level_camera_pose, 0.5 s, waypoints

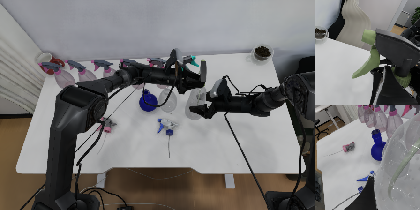R 83 690 368, -86 41 30, 45 33 83, 67. L 91 592 400, 97 24 -5, 4 -35 -94, 27. Camera 850, -8 88 47, 100 10 0
R521672342414541530545533583067 L523648350597524495504465406027

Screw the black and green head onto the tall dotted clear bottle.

R520672342414540530544533583026 L521648350597524495504465406050
